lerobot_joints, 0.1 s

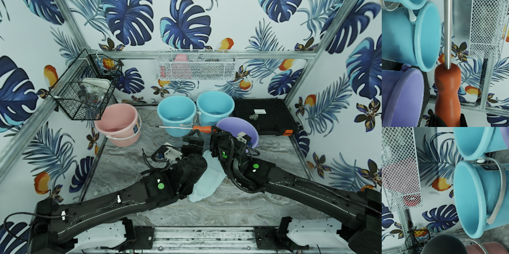R joints 55 79 59 2 42 104, 330 -34 300, 95 20 -24, -24 -1 -97, 32. L joints -59 70 57 -7 -50 -107, 268 39 315, 95 -21 -24, 24 -2 97, 94. Camera -56 59 807, 63 0 -78, 0 -100 0
{"right_j1.pos": 54.5, "right_j2.pos": 79.1, "right_j3.pos": 59.3, "right_j4.pos": 2.4, "right_j5.pos": 41.7, "right_j6.pos": 103.8, "right_grip.pos": 34, "left_j1.pos": -58.7, "left_j2.pos": 70.5, "left_j3.pos": 56.8, "left_j4.pos": -6.7, "left_j5.pos": -50.5, "left_j6.pos": -106.8, "left_grip.pos": 100}

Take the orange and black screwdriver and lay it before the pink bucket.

{"right_j1.pos": 54.5, "right_j2.pos": 79.1, "right_j3.pos": 59.3, "right_j4.pos": 2.4, "right_j5.pos": 41.7, "right_j6.pos": 103.6, "right_grip.pos": 0, "left_j1.pos": -58.3, "left_j2.pos": 70.7, "left_j3.pos": 56.8, "left_j4.pos": -6.3, "left_j5.pos": -50.0, "left_j6.pos": -106.6, "left_grip.pos": 97}
